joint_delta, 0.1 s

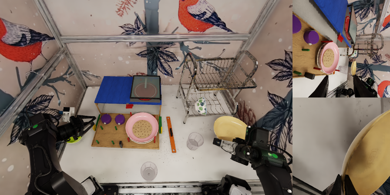R joints -19 41 37 -58 3 -85, 170 -369 129, 42 -19 -89, 81 -36 46, 4. L joints 38 71 60 -67 67 -2, 265 319 252, 64 -66 -40, 14 -41 90, 40. Camera -48 61 797, 64 0 -77, -1 -100 -1

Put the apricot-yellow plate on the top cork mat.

R643493537444525639496 L500500500500499500501
